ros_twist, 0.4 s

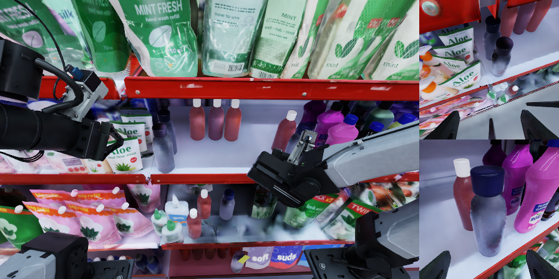R 249 -237 448, 83 -50 -26, -52 -86 1, 87. L 197 250 577, 69 -26 -68, -35 -94 0, 70. Camera -116 53 831, 76 -6 -64, -6 -100 3

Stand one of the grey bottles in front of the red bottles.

right_twist: {linear: {x: 0.000, y: -0.001, z: 0.001}, angular: {x: 0.00, y: -0.01, z: 0.00}}
right_gripper: {position: 0.086}
left_twist: {linear: {x: 0.000, y: 0.001, z: -0.003}, angular: {x: 0.00, y: 0.00, z: 0.00}}
left_gripper: {position: 0.069}
